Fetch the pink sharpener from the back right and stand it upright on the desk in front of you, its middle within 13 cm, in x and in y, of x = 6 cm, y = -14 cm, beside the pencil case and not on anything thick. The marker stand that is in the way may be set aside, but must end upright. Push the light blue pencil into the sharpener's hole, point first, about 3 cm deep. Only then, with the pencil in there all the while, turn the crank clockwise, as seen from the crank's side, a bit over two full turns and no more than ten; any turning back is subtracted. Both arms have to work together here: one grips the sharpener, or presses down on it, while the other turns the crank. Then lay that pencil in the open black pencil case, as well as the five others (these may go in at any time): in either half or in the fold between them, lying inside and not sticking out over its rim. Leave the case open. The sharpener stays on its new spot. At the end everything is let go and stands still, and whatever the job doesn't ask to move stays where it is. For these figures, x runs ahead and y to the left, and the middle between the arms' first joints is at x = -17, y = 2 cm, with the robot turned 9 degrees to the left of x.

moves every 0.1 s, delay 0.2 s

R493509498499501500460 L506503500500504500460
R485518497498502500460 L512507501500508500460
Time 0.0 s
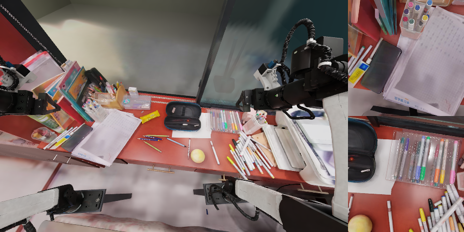C556 R574583320496588548600501507094 L387586310500590543600499502094

R477527495497503500460 L520511501500513500460
R475526495500505500477 L526511501501517500474
R476524496502507499488 L529508501503520500485
R485514499503508499500 L523501500504516500500
R486514501503508500500 L524500500505516500500
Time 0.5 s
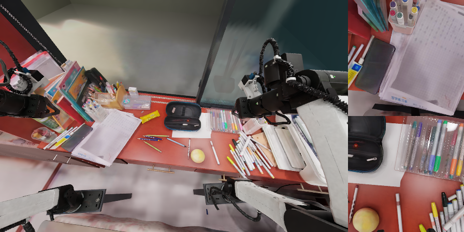C556 R565596316495592540600502509033 L392592310505592539600498491031

R484517501503509500500 L526502500505517499500
R477525497501508500500 L530506500504520499500
R483517498502507500500 L524502500504516499500
R485516500503508500500 L525502500504517499500
R483518500503509500500 L526503500504518498500
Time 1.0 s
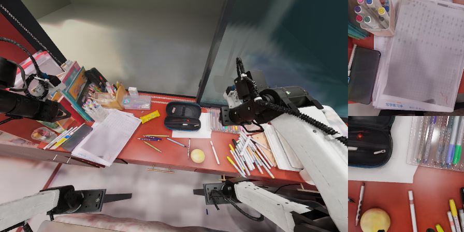C556 R555607314498593536600501505033 L400596311511592538596499473031

R477525498502508500500 L530506499504520498500
R484517499502507500500 L525503499504516498500
R485518501502508500500 L525502499504516498500
R482522502501509500500 L526502499504517498500
R476531499499508499500 L530505498504520498500
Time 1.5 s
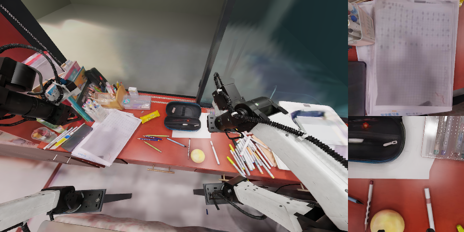C556 R548616313500594535600500500033 L407600312518592536591499458031

R483524500499507499500 L525503498503516498500
R483523501500508500500 L525503499503517498500
R481524501501508500500 L526504499503518497500
R476532498499507499500 L530509499502520497500
R483525499499507499500 L525508498501516497500
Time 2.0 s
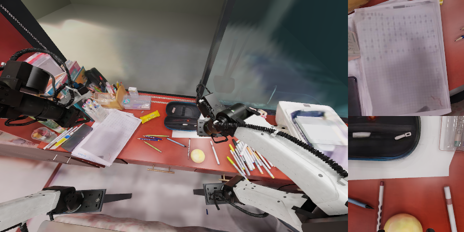C556 R539627311501595532600500496033 L415603312524591534582500442031

R484525500500508500500 L526509500501517498500
R483527500500508500500 L528511500501518498500
R479534498499506499500 L532514500500521498500
R485539498499506499500 L537517500499524498500
R491539500501505499500 L540518500500527497500
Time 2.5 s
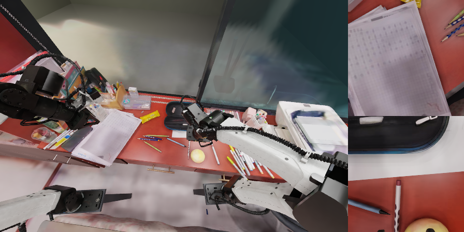C556 R530639309503596527600499492033 L423607312530591529569500428031

R497537501502505500500 L544520499500529497500
R498534503503503500500 L545521498500530497500
R498526504504502500500 L545520499500531497500
R498518504504502500500 L545520498500531497500
R498515504503501499500 L544519498500531497500
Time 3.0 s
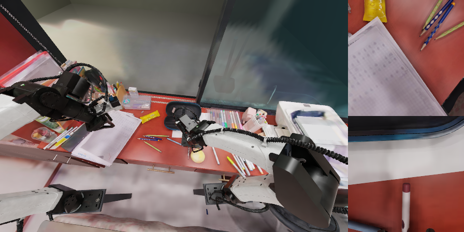C556 R528655307504597525599499489033 L437615313537591517543499410031

R500514503502501499500 L541515498501529496500
R502513502 L534507499502523496500
R503510500 L530501501502520495500
R503507500 L527498501502518495500
R504507500 L526500500501516495500
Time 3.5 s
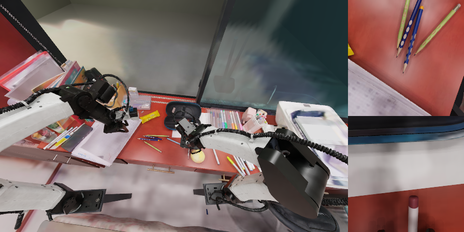C556 R527659308502596527599501489033 L449624313539592504514498401031

R505507499500501497500 L523501497500514496500
R505508498500501497500 L520500497500513496500
R506509497500501497500 L518497498500511496500
R506509497499501496500 L517497498500510496500
R506509496499501496500 L517498497499510496500
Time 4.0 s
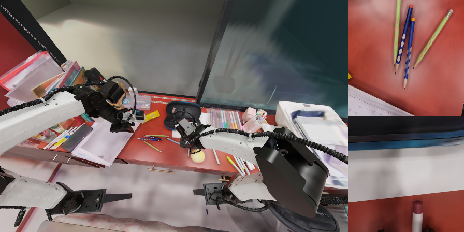C556 R526659309502596529599502489033 L455627314540592500501499400031

R506509495498501496500 L517498496499510496500
R506509495498501496500 L516498496498509496500
R506509495498501497500 L513496495498507496500
R506509495498501497500 L511495495498506496500
R506509495498501497500 L510495495498505497500
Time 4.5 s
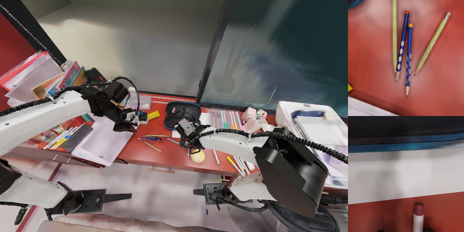C556 R526659309502595530599501489033 L458628314540592497494500400031

R506509495498501497500 L510495495498504497500
R506509495498501497500 L509495495498504497500
R506509495498501497500 L507496494498503497500
R506509495498501497500 L504498496498502498500
R506509495497501497500 L501499496
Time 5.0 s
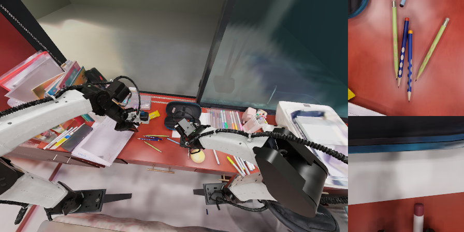C556 R526659309502595530599501489033 L460627314542591497491500400031

R506509494497501497500 L500500497
R506509494497501497500 L499501497
R506508495497501497500 L498501497
R506509494497501497500 L498501498
R506509494497501497500
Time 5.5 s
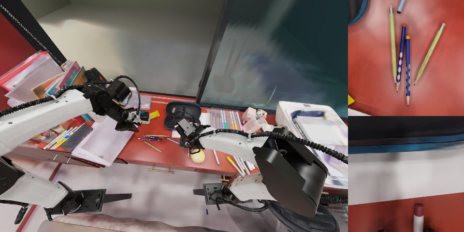C556 R526659309502595530599501489033 L461627314544590495490499400031

R506509494497501497500
R506508494497501498500
R506508494497501498500
R506509494497501498500
R507506494497501498500 L503508498500503500492
R509503494497501498500 L506515495500507499492
R509503494497501498467 L511528491500513498500
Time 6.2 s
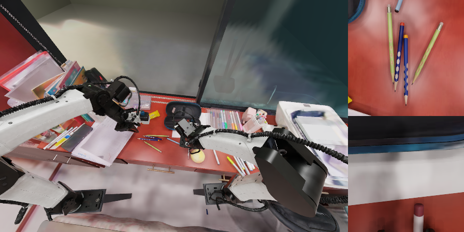C556 R526659309503595530599501488033 L460627313543590494490499401027

R508503494497500498467 L514539488500517497500
R506503494496500498489 L513536490500515497500
R507503493496500498494 L515536492501516496500
R507503493496500498494 L517536493502518494500
R506503493496500498494 L515532493502516495500
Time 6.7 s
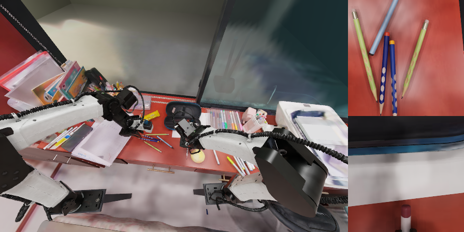C556 R527659310503595531599501488006 L464638309542589484473496404023

R507503493496500498494 L515536490501517495500
R507502493496500498494 L516537490502518495500
R507502493496500498494 L513530492502515495500
R506487495496500498494 L509524493501511496500
R505472497497500498494 L506516495501508496500
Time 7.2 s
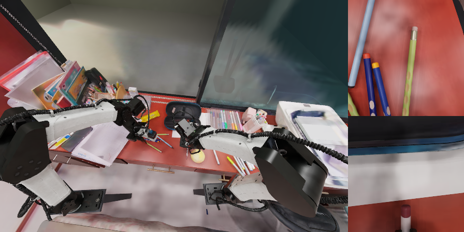C556 R527659310503595531599501488006 L470651305541588475453496412023

R505471497497500499494 L504511497501505497500
R502458502 L502511496500503498500
R501449504 L501510496
R500442504 L500510496
R500442504499495500494 L500515495
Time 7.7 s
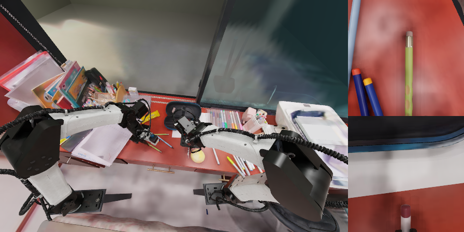C556 R527653310505596529599498487006 L471653305542587474448499414023

R502445501498491499494 L499520495
R500461509498483498494 L499522495
R496473518499477498494 L500522496
R491483528499472498494 L500517497
R485488535499469497494 L500512497
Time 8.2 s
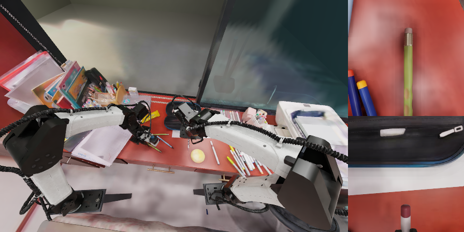C556 R525638315502595531600499498007 L471658305541587473448498415023

R481490539500468498494 L500509496
R478488542501467500494 L499508496
R477486544502467501494 L499508495
R475486547503466502494 L498508495
R475486546503466502494 L497508495
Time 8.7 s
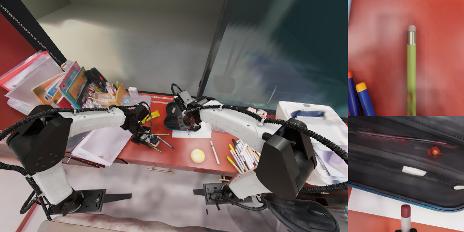C556 R520639330497596527595494531007 L472659305543587474448500415023

R476486542503468502494 L496508495
R482486530503475502494 L495508496500500503500
R487487518502475501494 L494508496500500504500
R491488511501473501494 L493508497500500504500
R493488508501470501494 L493508497500500505500
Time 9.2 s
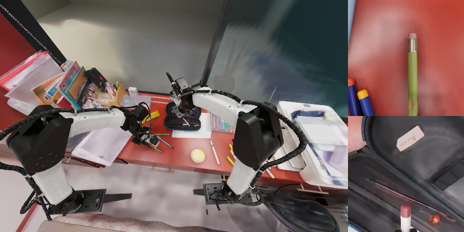C556 R513638345489596527580493560007 L473659305546585473448501415023

R496488504500469501494 L493508497500500505500
R497489500500468500494 L493508497500500505500
R496488499500467500494 L493508497500500505500
R495489498500467501494 L493508497500500505500
R496489498500467501494 L493508497500500505500
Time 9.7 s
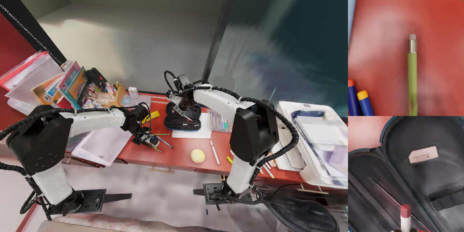C556 R512638348482596523556491583007 L473659305546585473448501415023

R497492497500467501494 L493508497500500505500
R497495497500467501494 L493508497500500505500
R496500497500473502494 L493508497500500505500
R496503497499479502494 L493508497500500505500
R496504497499484503494 L493508497500500505500
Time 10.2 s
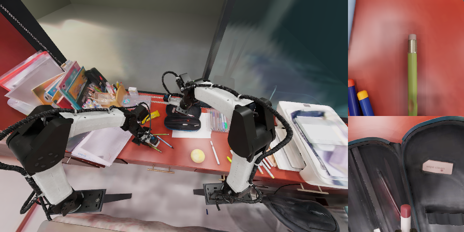C556 R511640348477596516523489597007 L473659305546585473448501415023

R497504497499488503494 L493508497500500505500
R498503498499491503494 L493508497500500505500
R498503498499493503494 L493508497500500505500
R498504499499495503494 L493508497500500505500
R498505499498496504494 L493508497500500505500
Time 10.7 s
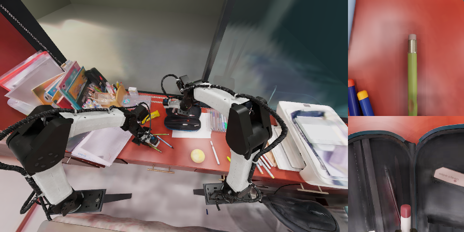C556 R511643348476596513510489599007 L473659305546585473448501415023

R498506499498497504494 L493508497500500505500
R498503499499498504494 L493508497500500505500
R497500499499498504494 L493508497500500505500
R497497499499498504494 L493508497500500505500
R496496500499498504494 L493508497500500505500
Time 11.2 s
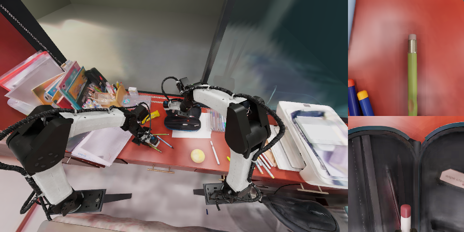C556 R511646347476596512509490599007 L473659305546585473448501415023

R497496499499498504494 L493508497500500505500
R497496499499498504494 L493508497500500505500
R498496500499498503494 L493508497500500505500
R498496500 L493508497500500505500
R498497500 L493508497500500505500
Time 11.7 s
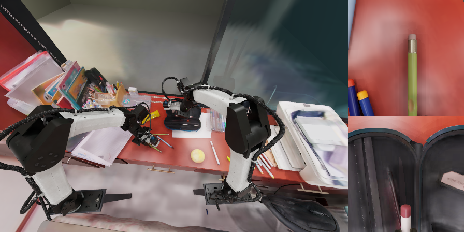C556 R511645347474596512508490599007 L473659305546585473448501415023

R499497500 L493508497500500505500
R500497500 L493508497500500505500
R500497501 L493508497500500505500
R500497501 L493508497500500505500
R500497502 L493508497500500505500
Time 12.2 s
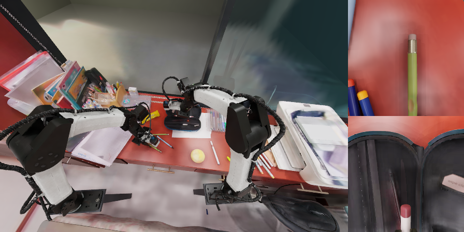C556 R510645347473596511507491599007 L473659305546585473448501415023

L493508497500500505500
L493508497500500505500
L493508497500500505500
R501501499 L493508497500500505500
L493508497500500505500
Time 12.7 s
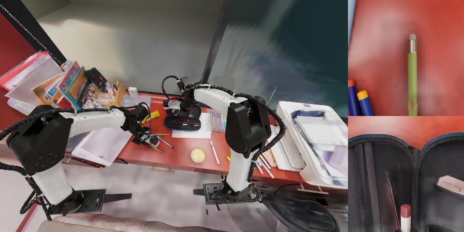C556 R510644348472595512507490599007 L473659305546585473448501415023

L493508497500500505500
L493508497500500505500
R501505499 L493508497500500505500
R500510499 L493508497500500505500
R500518499 L493508497500500505500
R501527497 L493508497500500505500
R501529497 L493508497500500505500
R500526498 L493508497500500505500
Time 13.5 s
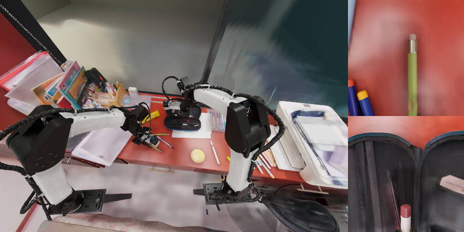C556 R510647347473596511507491599007 L473659305546585473448501415023

R499516501502501501514 L493508497500500505500
R498509502503501501510 L493508497500500505500
R499507501502501501507 L493508497500500505500
R499506500 L493508497500500505500
R500506499 L493508497500500505500
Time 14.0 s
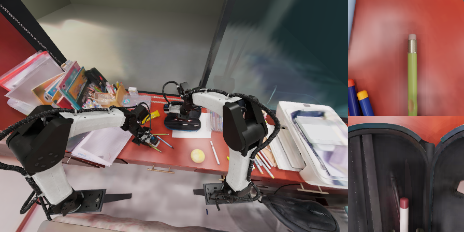C556 R510652347473596510507491599016 L473659305546585473448501415023

R500506498 L493508497500500505500
R500503499 L493508497500500505500
R499498500 L493508497500500505500
R499481501 L493508497500500505500
R499466501 L493508497500500505500
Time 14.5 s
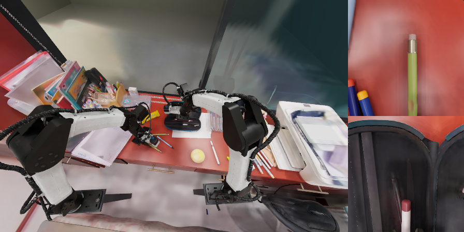C556 R510654346473596510507491599016 L473659305546585473448501415023

R499461501 L493508497500500505500
R501449501 L493507497500500505477
R506443497501502501500 L493507497500500505477
R510435495501503501500 L492506498500500505492
R509445495502503501500 L492506498500500506495
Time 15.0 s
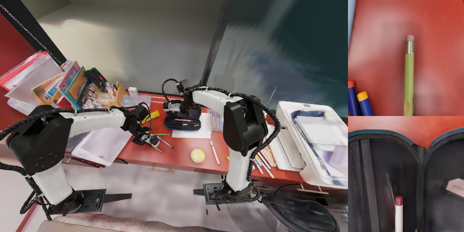C556 R510647347473596510507492599016 L473659305546585473447502415005

R517449492502506501500 L492505498500500505495
R525454488500509501500 L492505498500500505495
R533451487500512502500 L492504498500500505495
R529456489501510502500 L492504498500500505495
R528456487502510502540 L492498498500500505495
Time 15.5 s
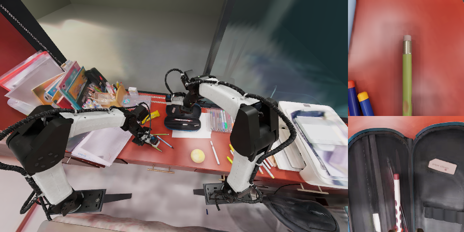C556 R516632347473595513514490599016 L473659305546585473447502415005

R528459484501510502540 L492493498500500505495
R532458483500511503540 L492487498500500505495
R528464484499510502526 L492486498500500505495
R537460481499513503516 L492463498500499505495
R544454478500516504500 L493440499501499505495
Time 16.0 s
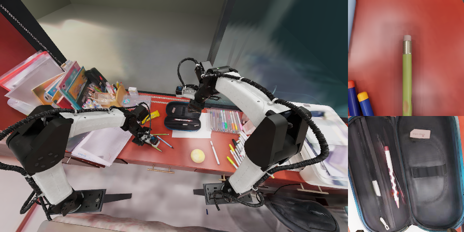C556 R528620346473594520528488595078 L473658304546585473447501415005

R550457478501518505500 L501431508504498503495
R549465477502518505500 L511429516507496499495
R543478476501516505500 L514438517506494499495
R527490478499511504500 L508455511504494500495
R527493481499511504500 L514466517505492500495
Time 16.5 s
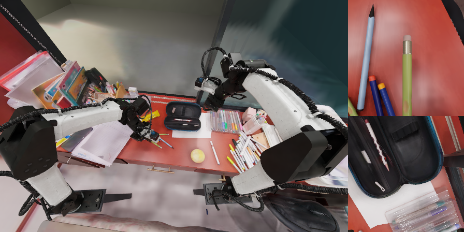C556 R548609342475593528549487586081 L475644307543586475448502415005

R529491482501511505500 L521474524507490499495
R538490482502514505500 L530476533510488497495
R528487485503511504500 L525483530508489497495
R525487487504510504500 L527488535509488497495
R527489486504511504500 L531487540510487497495
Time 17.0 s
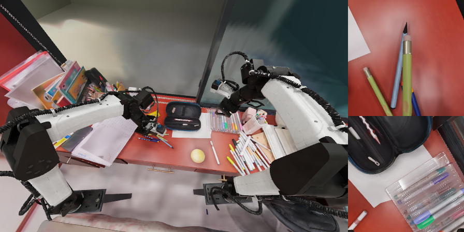C556 R564610337478593530565491576081 L482638312545587482454506412005

R536490485504513505500 L538484546513486495495
R527488488504510504500 L531483539512489495495
R525488490505509503500 L531482540512488495495
R527489488505510503500 L532482543513487494495
R534489486505512504500 L539481549514486493495
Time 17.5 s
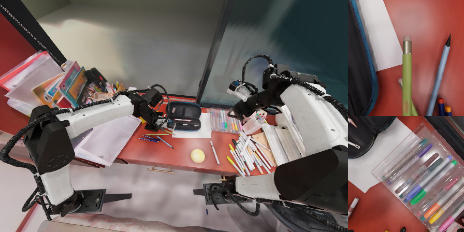C556 R577610333479592534577494564081 L491640321546588492463511408005

R527488489505509502500 L531481540512488494495
R524488490505508502500 L532480541513488494495
R526489489505508502500 L533479543513487494495
R534489488505511503500 L539478549515486493495
R525489490505508502500 L531478541513488493495
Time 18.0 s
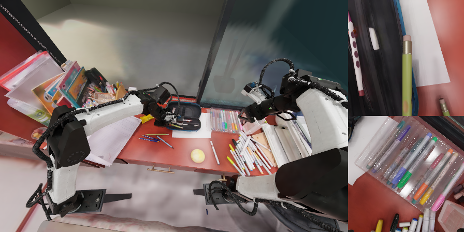C556 R591610329482591538587496549081 L502641331548588505473521406005

R523490492504507502500 L524480534511489494495
R527490492504508502500 L520479531510490494495
R536491491504511503500 L522478534511490493495
R528491494504508502500 L519478529510491493495
R525490497504507502500 L514485523509493494495
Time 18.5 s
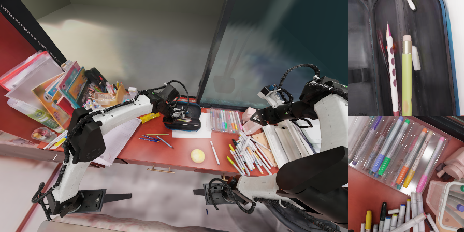C556 R606610323487590543595498532081 L510642340548586516481528406005

R523489498504506501500 L510489519508494494495
R525489498505507501500 L509491518507495494495
R523490497504507501500 L507496516506496495495
R517490499504505501500 L507495515506496495495
R512493502504503500500 L506495514506496495495
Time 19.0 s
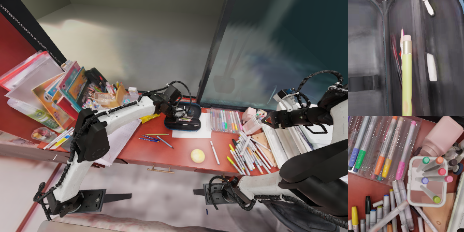C556 R617610320490589544598501519081 L512644342549585520484531406006

R508496503504502500500 L506494514506496496495
R506498504504501500500 L506491514506496496495
R505500503504501500500 L507488515506496495495
R504503502503501500500 L507490514505496495495
R503504502 L507490513505496496495
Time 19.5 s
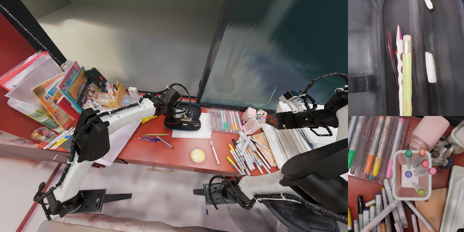C556 R621611320492588546599500516081 L512647342549585520484531406006

R501503502 L507489513505496496495
R501503502 L506489513505497496495
R500502502 L506488513505497496495
L506487513505497495495
R500497502 L506487513505497495495
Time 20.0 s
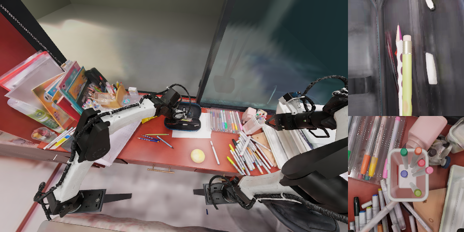C556 R622613320492588546599500515081 L512647342549585520484531406006

R499498502 L505488512504497496495
R499498502 L503490510503497497495
R499498501 L502492507502498498495
R499498501 L501493506
R499498500 L501493505
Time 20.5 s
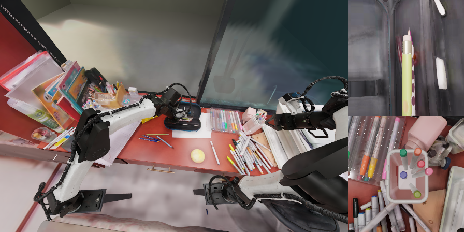C556 R622613320492588547599500515081 L513646344550583524487534407006

L501494504
L500496503
R500498500
R500498500
R500498499
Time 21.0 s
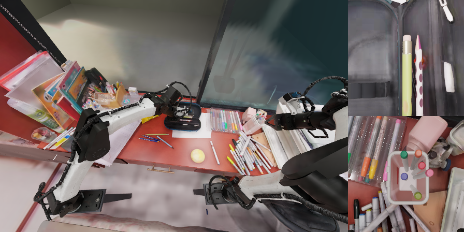C556 R622613320492587548599501516081 L514644345552582525488536407006

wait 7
R499505503 L500506499
R499511506 L500510499
R499523513500501500500 L500519499
R499531519 L499527499
R499535524 L499528498
R501537526500501499500 L499526499
R504537524 L500515500501500500514
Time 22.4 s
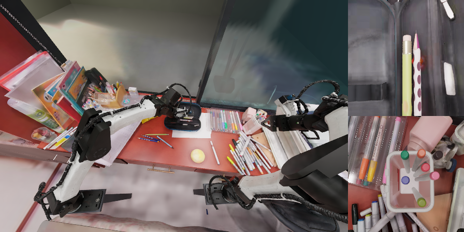C556 R620620323491587549599502515081 L514649345551582525488535407006

R505537522 L500508500501500499510
R505535520 L499503500501500500507
R505533520499501497500 L499501500
R504527515498501497500 L498486499
R504522512498501498500 L498471499
